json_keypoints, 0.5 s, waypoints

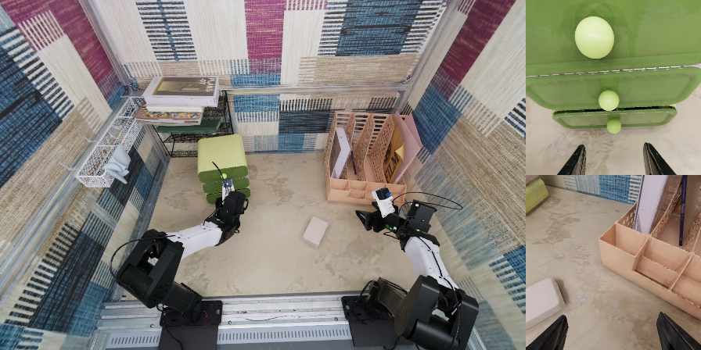R 298 -334 147, 79 38 -48, 42 -91 -1, 80. L 384 191 127, 87 17 -46, 15 -99 -7, 49. Camera -128 55 880, 64 0 -77, -3 -100 -2
{"right": {"points": [202.9, -379.1, 204.7, 277.1, -288.7, 148.0, 319.2, -379.0, 146.9]}, "left": {"points": [279.6, 171.3, 181.9, 389.4, 157.3, 124.1, 379.1, 225.2, 129.1]}}

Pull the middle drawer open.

{"right": {"points": [202.9, -378.9, 204.6, 276.9, -288.3, 147.8, 319.3, -378.9, 146.6]}, "left": {"points": [277.4, 182.3, 177.1, 388.7, 164.9, 123.1, 378.3, 233.7, 124.3]}}
